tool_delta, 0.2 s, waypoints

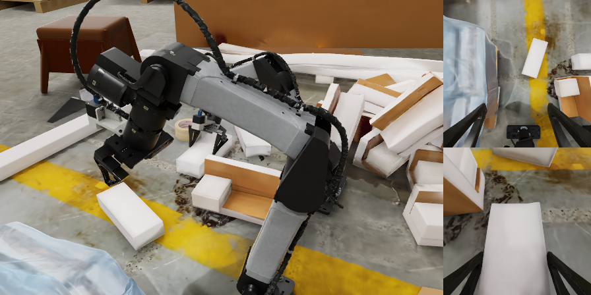R -66 629 984, -34 72 -60, -87 0 49, 93. L -177 374 519, -41 87 26, 51 -2 86, 93. Camera 684, 0 54 84, 100 0 0

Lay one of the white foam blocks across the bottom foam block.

R494500506501499502501 L500500500
